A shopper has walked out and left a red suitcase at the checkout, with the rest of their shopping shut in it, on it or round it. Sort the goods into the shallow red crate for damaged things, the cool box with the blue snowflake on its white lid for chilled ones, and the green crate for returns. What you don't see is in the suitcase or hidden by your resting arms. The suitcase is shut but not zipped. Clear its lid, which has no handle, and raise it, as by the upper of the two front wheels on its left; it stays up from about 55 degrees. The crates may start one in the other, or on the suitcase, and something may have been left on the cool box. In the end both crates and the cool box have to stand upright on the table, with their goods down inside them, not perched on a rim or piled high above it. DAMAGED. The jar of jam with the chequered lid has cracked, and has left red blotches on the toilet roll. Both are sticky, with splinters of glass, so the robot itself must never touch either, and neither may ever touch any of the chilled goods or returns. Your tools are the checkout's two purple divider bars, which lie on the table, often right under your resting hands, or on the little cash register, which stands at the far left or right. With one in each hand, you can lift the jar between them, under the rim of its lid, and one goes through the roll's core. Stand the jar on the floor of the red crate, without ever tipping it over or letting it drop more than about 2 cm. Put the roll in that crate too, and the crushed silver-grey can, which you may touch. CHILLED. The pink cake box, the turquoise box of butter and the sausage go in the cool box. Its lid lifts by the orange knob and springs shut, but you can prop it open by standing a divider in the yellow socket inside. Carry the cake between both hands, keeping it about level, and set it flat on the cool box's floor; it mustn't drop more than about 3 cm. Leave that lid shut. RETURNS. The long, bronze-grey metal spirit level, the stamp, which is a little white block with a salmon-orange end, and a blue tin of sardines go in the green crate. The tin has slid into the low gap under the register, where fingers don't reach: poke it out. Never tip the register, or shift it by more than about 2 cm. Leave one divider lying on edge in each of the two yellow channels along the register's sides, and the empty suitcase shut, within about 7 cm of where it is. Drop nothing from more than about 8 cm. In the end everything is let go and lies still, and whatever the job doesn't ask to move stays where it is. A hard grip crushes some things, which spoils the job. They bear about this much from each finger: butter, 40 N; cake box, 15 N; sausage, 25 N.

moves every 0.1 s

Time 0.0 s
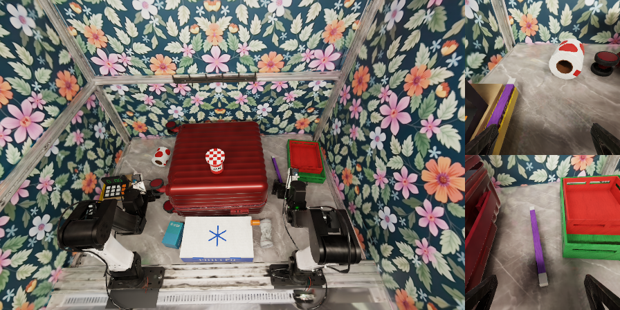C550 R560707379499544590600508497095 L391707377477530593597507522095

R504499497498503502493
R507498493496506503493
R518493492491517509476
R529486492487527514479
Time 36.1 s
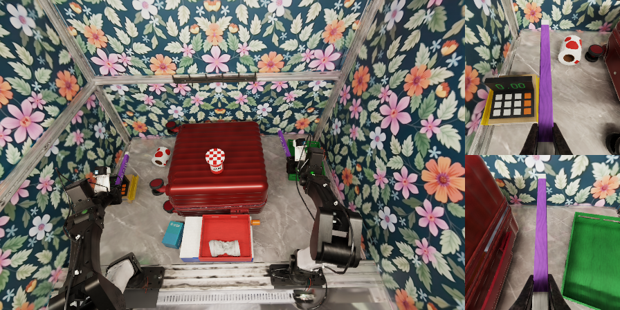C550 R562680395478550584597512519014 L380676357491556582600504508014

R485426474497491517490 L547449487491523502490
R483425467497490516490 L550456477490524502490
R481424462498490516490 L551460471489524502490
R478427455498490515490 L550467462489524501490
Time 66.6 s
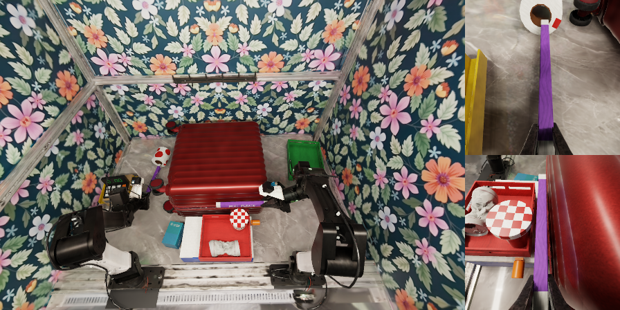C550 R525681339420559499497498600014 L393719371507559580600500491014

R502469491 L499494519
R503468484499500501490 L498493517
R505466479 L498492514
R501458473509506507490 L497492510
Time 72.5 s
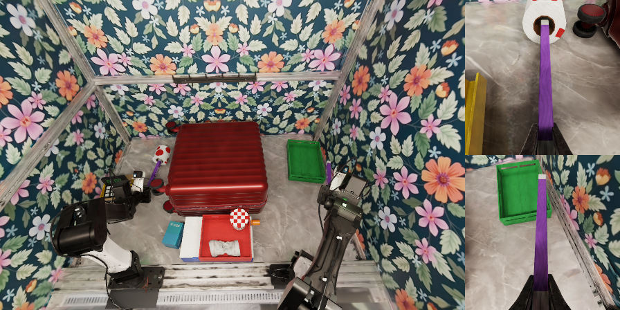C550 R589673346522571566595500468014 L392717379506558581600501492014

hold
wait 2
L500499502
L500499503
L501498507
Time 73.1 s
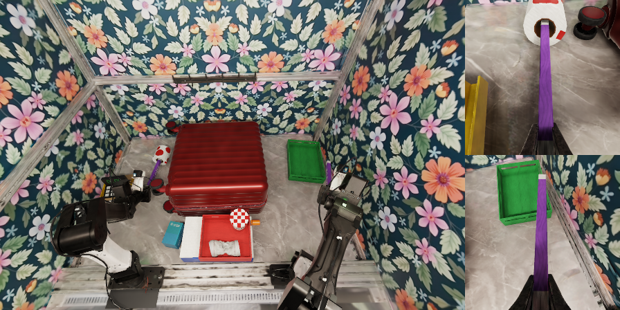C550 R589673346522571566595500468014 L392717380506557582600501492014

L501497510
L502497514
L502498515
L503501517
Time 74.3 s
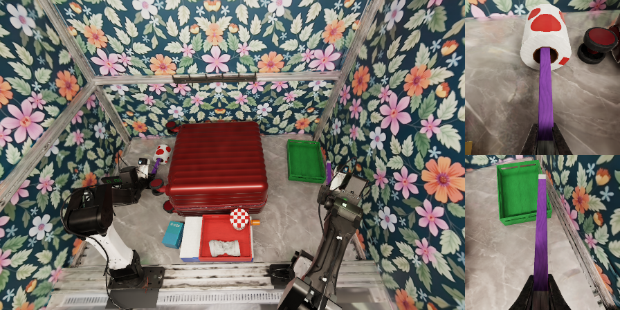C550 R589673346522571566595500468014 L394716396506557582600501492014

L500503500
L500502499
L500502499
L500502499
L500502499
L500502499
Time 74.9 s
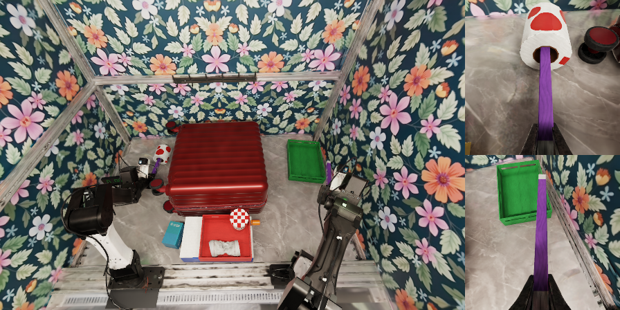C550 R589673346522571566595500468014 L394716396506557582600501492014

L500502499
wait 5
L500497500501500500490
L500494500502500500490
L500485499506500500490
L500475498509500499490
L500462495510500499490
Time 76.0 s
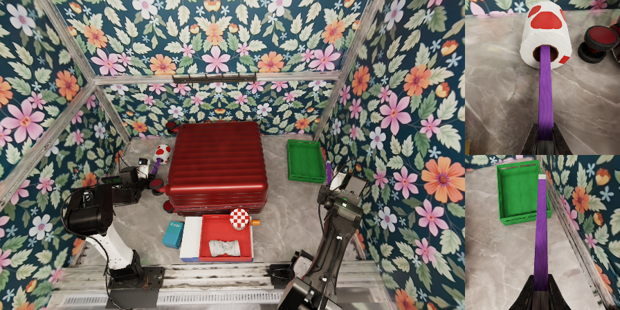C550 R589673346522571566595500468014 L394715395506557582600501493014

L499450493512500499490
L500436495511501500490
L501431496508501500490
L501429497505501499490
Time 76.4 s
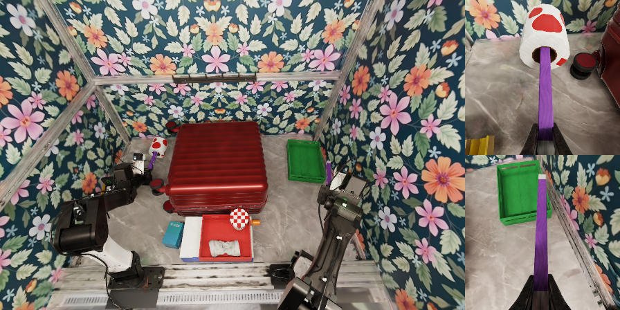C550 R589673346522571566595500468014 L394699394505550586600502493014

L501425499503501499490
L501426497
L502430493
L503433491
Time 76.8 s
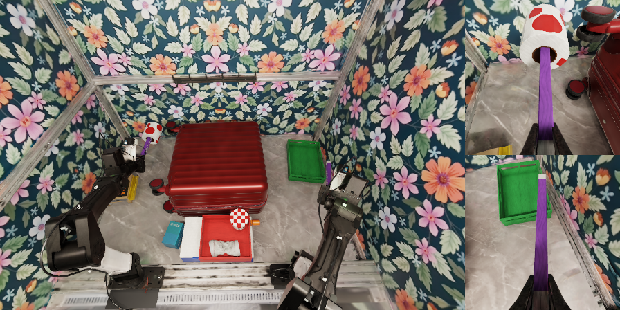C550 R589673346522571566595500468014 L393679396504548588600503494014

L503435490
L504435489
L505434488500503499490
L513442483500507499490
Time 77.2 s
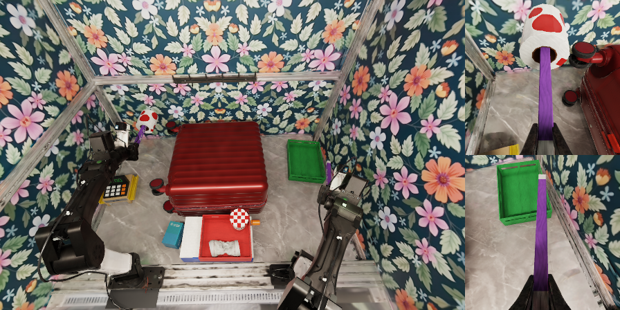C550 R589673346522571566595500468014 L393660396504549587600502494014

L521449478501510499490
L536467470500517499490
L547478463500522500490
L558484458501528501490
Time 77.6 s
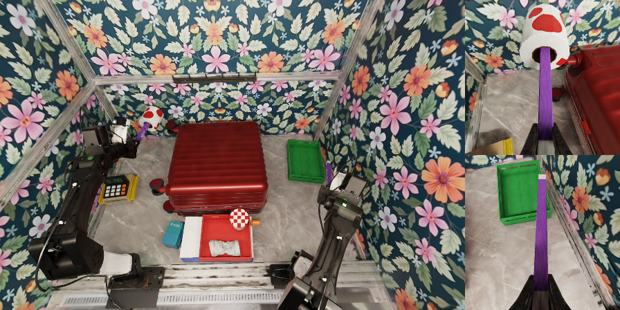C550 R589673346522571566595500468014 L402649390516552584598499482014

L562485455503531501490
L559488452504532501490
L557494449503533501490
L553497446502533501490
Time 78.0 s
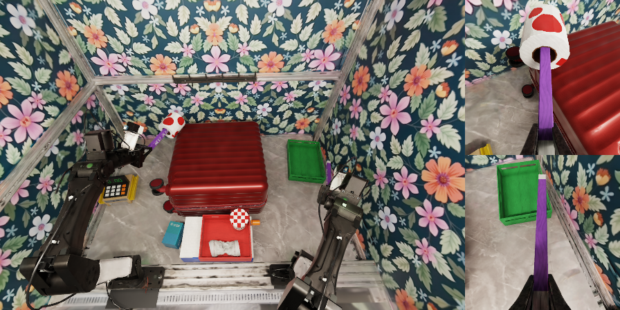C550 R589673346522571566595500468014 L419647378539551577589500455014

L551497443502534500490
L548498438502536500490
L545498435502537500490
L541499431502538500490
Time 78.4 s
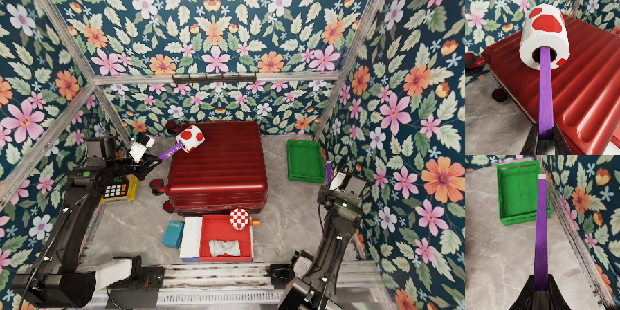C550 R589673346522571566595500468014 L433646363559552561572501430014

L539500428501539499490
L533499424501540499490
L529498421501541498490
L522495419501543497490
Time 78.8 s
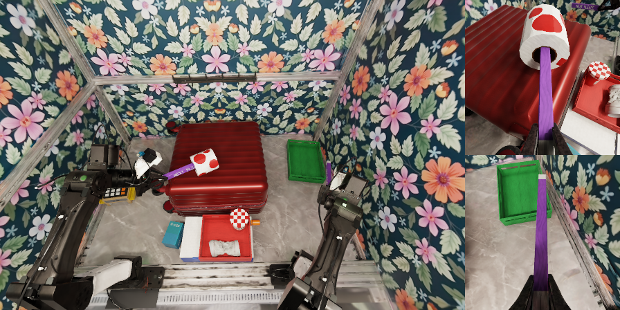C550 R589673346522571566595500468014 L442648345574555537544501410014

L519494416501544496490
L515506425500539495490
L511519436498532494490
L509535453497522493490
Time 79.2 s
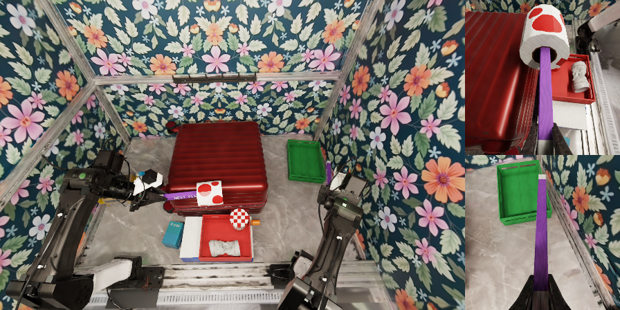C550 R589673346522571566595500468014 L445653328581558511512502401014

L508545468497514492490
L508544479499509491490
L508539489502506491490
L508531494503504490490
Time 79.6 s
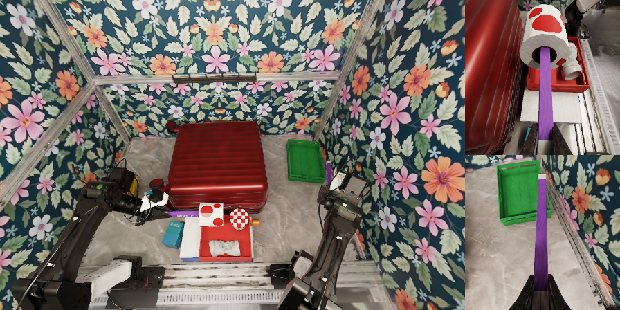C550 R589673346522571566595500468014 L445669322581559503505498400014

L508527496503503490490
L508516495502503490490
L508508495501503490490
L508499494500503490490
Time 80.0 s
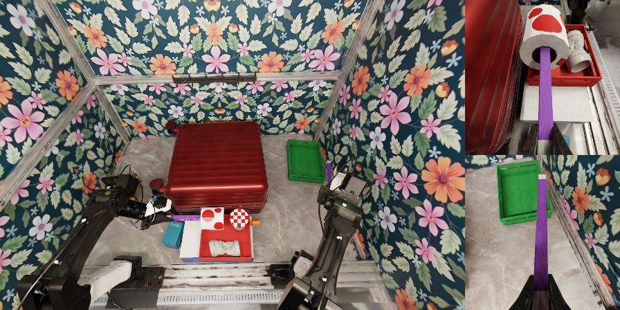C550 R589673346522571566595500468014 L445680323581559504504502400014

L508495492499503491490
L508493490498503491490
L508493489497502491490
L507493488496502491490
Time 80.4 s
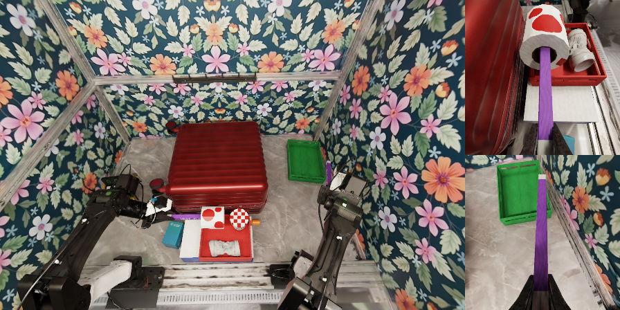C550 R589673346522571566595500468014 L445680324581558505503505400014

L507493487496502491490
L507493488496502492490
L506493491497502493490
L504494494498502495490
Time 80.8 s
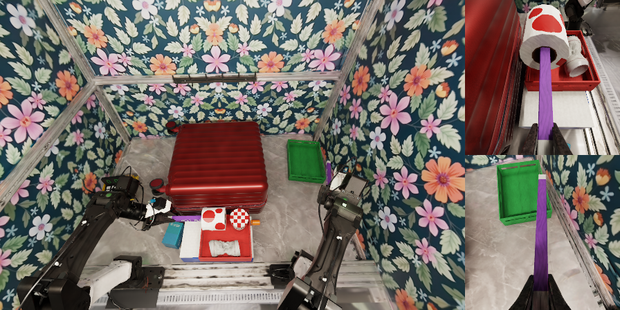C550 R589673346522571566595500468014 L446679322584555504503503400014

L503496496498501496490
L501499498
hold
hold
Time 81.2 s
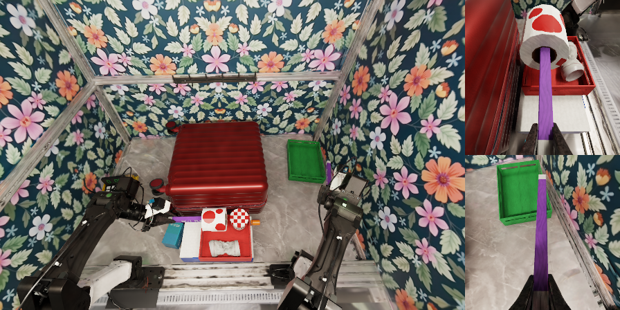C550 R589673346522571566595500468014 L447678321586551502501501400014

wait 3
L499505501502500504490
L498508500504500506490
L498516500507499510490
L496523501510498514490
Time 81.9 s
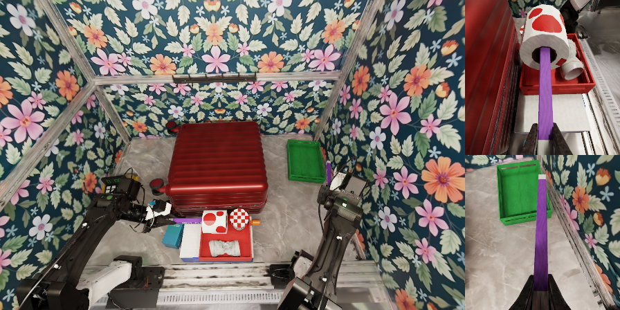C550 R589673346522571566595500468014 L448680319585553502499504400014

L496527504511498515490
L495528509510496515490
L495523513509496513490
L495518513508495511490
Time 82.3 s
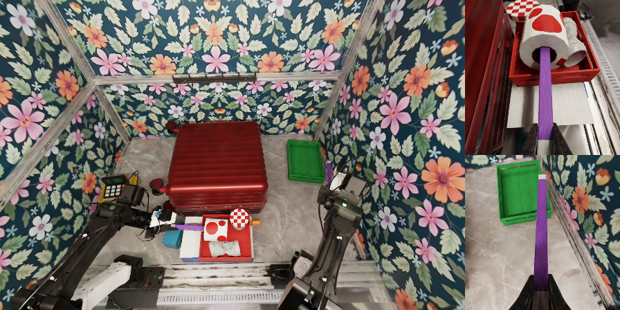C550 R589673346522571566595500468014 L448687317579561504497509400014

L495511514507495508490
L496506512506496506490
L493501511506496507490
L490499510506497508490
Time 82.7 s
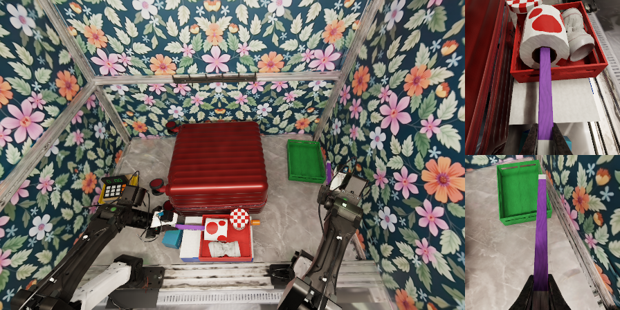C550 R589673346522571566595500468014 L447689318577563506498511401014

L481494509508497511490
L474487509510498514490
L469482509512499517490
L467481506512501518490
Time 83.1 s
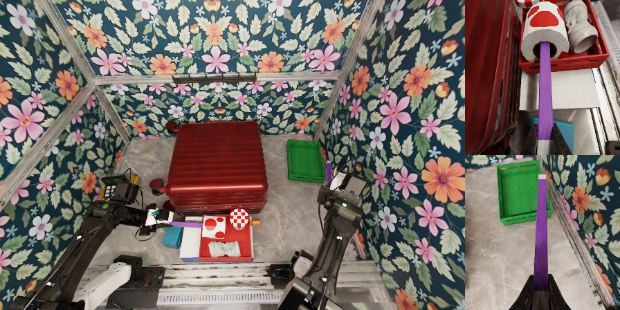C550 R589673346522571566595500468014 L443685320573568511499517401014

L465484502510501518490
L463486499508502518490
L463489498505502515490
L464490497503503513490
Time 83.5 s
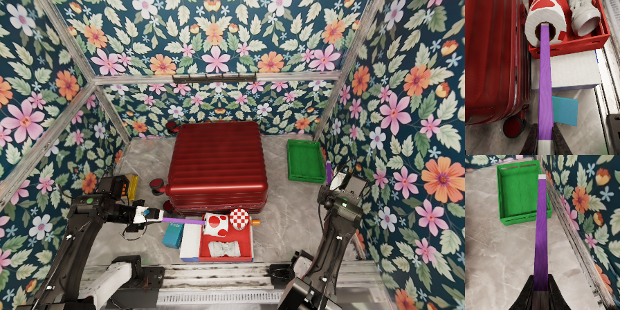C550 R589673346522571566595500468014 L432677321564574519498526404014

L470494496502503510490
L477497494501504509490
L486501493500504508490
L490502494499504508490
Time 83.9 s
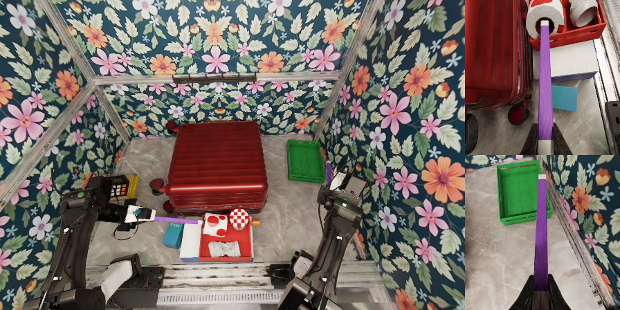C550 R589673346522571566595500468014 L427676321563575519495528404014

L492502495499502507490
L491502497499501507490
L491503498499500507490
L491503498499499507490
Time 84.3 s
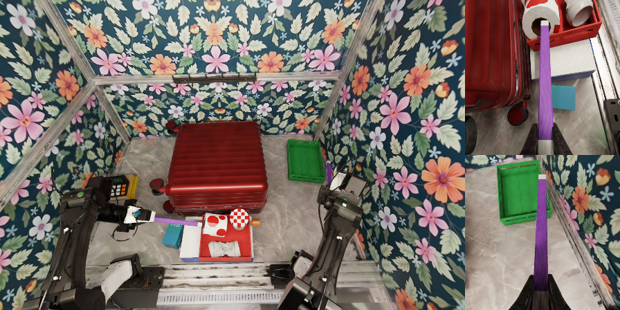C550 R589673346522571566595500468014 L427676320562576518493529404014

L492503499498499507490
L494503499498499505490
L496502499499499503490
L498502499
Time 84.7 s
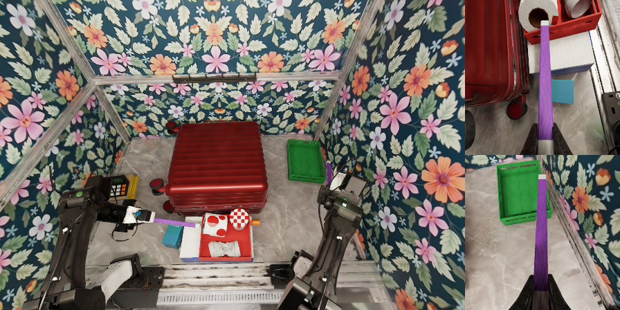C550 R589673346522571566595500468014 L426676320558579518491528404014

hold
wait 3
L501500499
L502499499
L504498497
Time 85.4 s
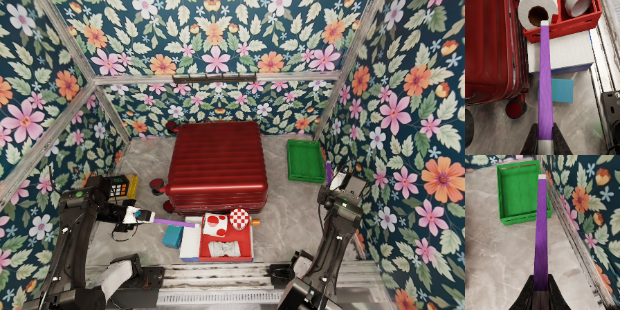C550 R589673346522571566595500468014 L425676320558580517492527404014

L506498495
L507497493
L508497492
L508498493
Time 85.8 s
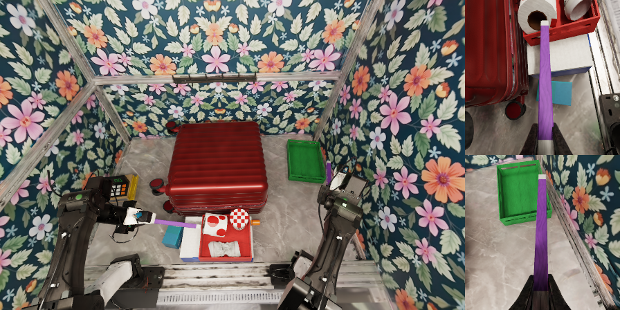C550 R589673346522571566595500468014 L427675318558580519493528404014

L508500494
L508502497
L507504499
L507505501
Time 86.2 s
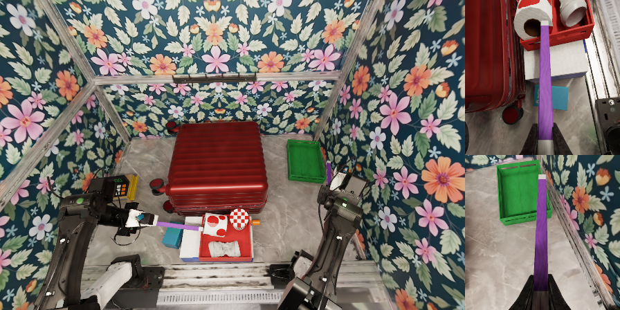C550 R589673346522571566595500468014 L429675317558579517492526404014

L506506502
L506505503
L506505504
L505503505
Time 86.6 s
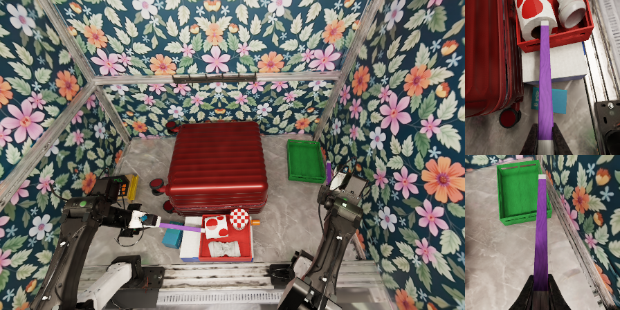C550 R589673346522571566595500468014 L431676316558580516492525404014

L504503505
L502502505
L501502504
L501501504
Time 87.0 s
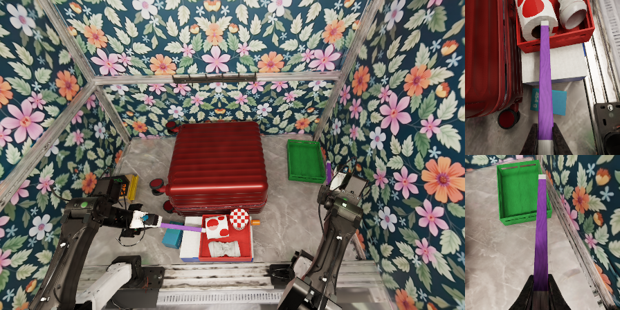C550 R589673346522571566595500468014 L432677316558580516494524403014

L501501504
L501501503
L501501502
hold
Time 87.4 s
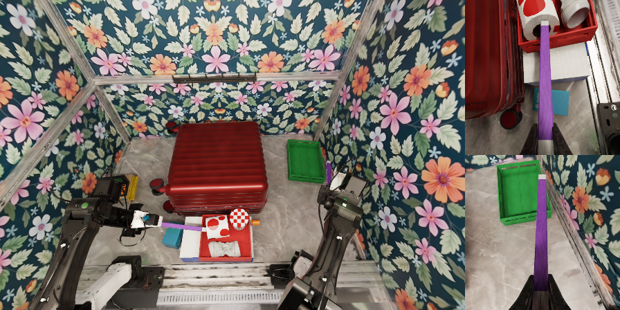C550 R589673346522571566595500468014 L432677317558580517493526404014

hold
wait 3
L498499500
L496497501
L491494502
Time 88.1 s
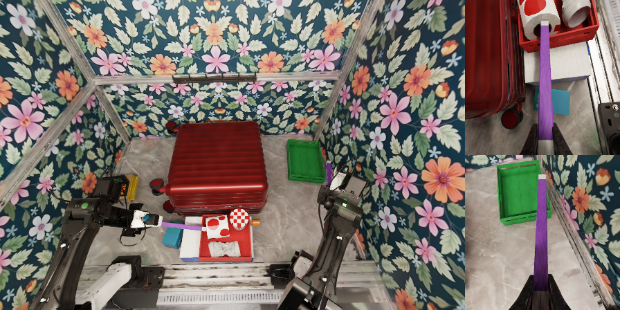C550 R589673346522571566595500468014 L431677317558580518493527404014

L488490504
L488477508501500498490
L492466510503500496490
L501445512510491486490
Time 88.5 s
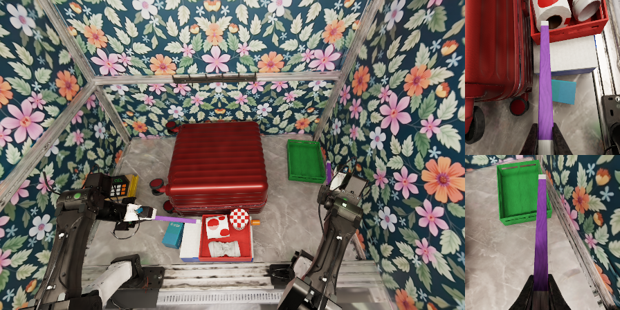C550 R589673346522571566595500468014 L426671322556580523498528404014

L510428513516482476490
L515417508520479468490
L519410502522480465490
L514414507522484465490
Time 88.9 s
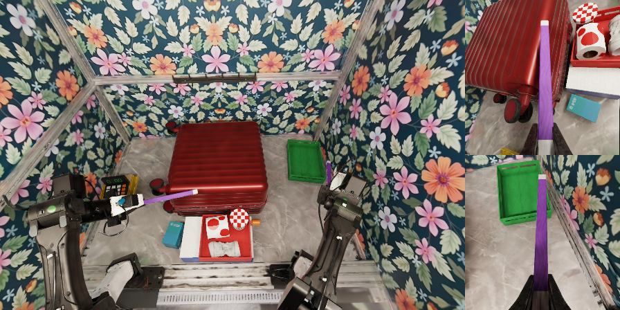C550 R589673346522571566595500468014 L427649325562558553528546416014

L508419515522488466490
L492428531525491471490
L480431541529493476490
L466433544534495483490
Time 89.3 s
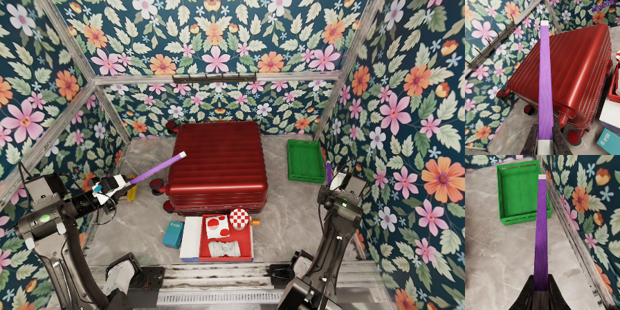C550 R589673346522571566595500468014 L422631335562527573554553435014

L456435543536497489490
L447447534536492494490
L438458527537487497490
L428475528531481495490
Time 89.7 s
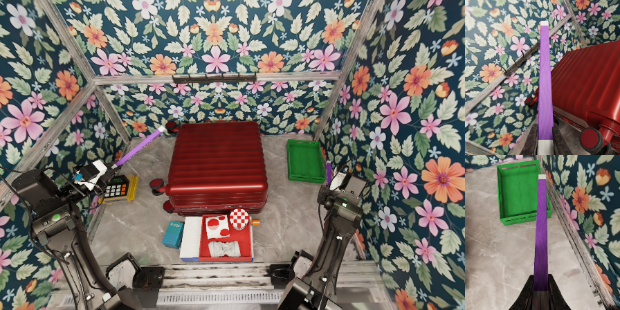C550 R589673346522571566595500468014 L411623345559506581564557449014

L418489531526476491490
L408507534519471488490
L400523537513467484490
L398535535507465482490
